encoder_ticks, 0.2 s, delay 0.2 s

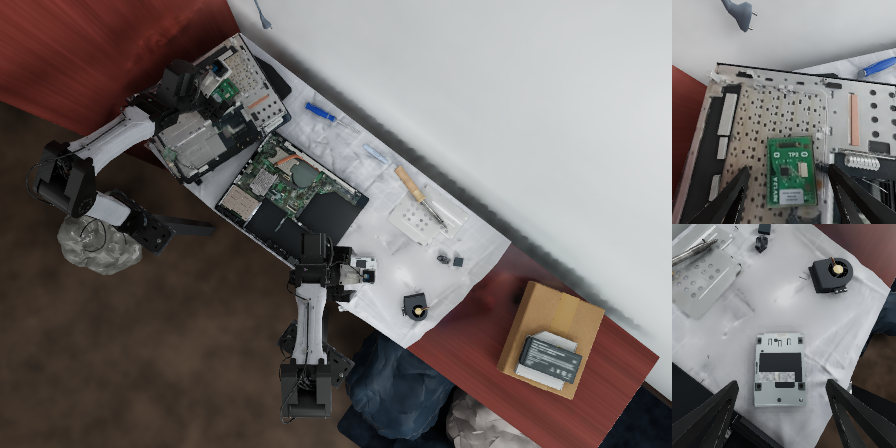R joints 35 87 47 -51 36 91, 243 -257 65, 32 -48 -81, -83 -56 0, 94. L joints 3 97 57 -13 8 14, 426 307 87, 61 -10 -78, -23 -97 -5, 82. Camera 282 -170 1265, 3 2 -100, 59 -81 0
2452,3039,2585,1463,2456,3089,94,2078,3147,2698,1902,2134,2207,82

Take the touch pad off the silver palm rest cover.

2452,3039,2585,1463,2456,3089,94,2077,3170,2684,1942,2134,2203,81
